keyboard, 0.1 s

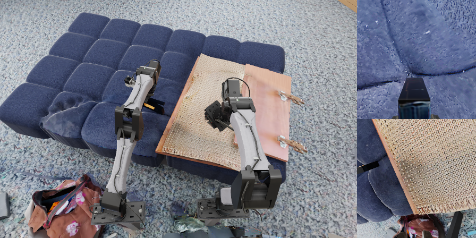R 133 743 466, -31 88 36, 60 47 -64, 15. L -176 898 693, -34 91 22, 46 -4 89, 28. Camera 963, 1 85 53, 100 -1 0

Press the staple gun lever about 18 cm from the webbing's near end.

L> r2 w1 z42
